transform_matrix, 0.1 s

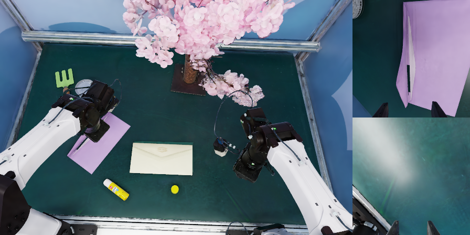R 202 -243 111, -12 6 -99, 84 -52 -13, 31. L 326 249 101, 20 28 -94, -50 -79 -35, 45. Camera 41 -32 843, 42 0 -91, 4 -100 2
right matrix: 0.525 0.842 -0.122 0.202 0.851 -0.522 0.059 -0.243 -0.013 -0.135 -0.991 0.111; gripper: 0.031
left matrix: 0.839 -0.505 0.204 0.326 -0.544 -0.789 0.284 0.249 0.018 -0.350 -0.937 0.101; gripper: 0.045

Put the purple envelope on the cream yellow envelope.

right matrix: 0.526 0.842 -0.121 0.202 0.851 -0.523 0.060 -0.243 -0.013 -0.134 -0.991 0.111; gripper: 0.030
left matrix: 0.847 -0.500 0.179 0.326 -0.531 -0.787 0.315 0.257 -0.017 -0.361 -0.932 0.095; gripper: 0.046
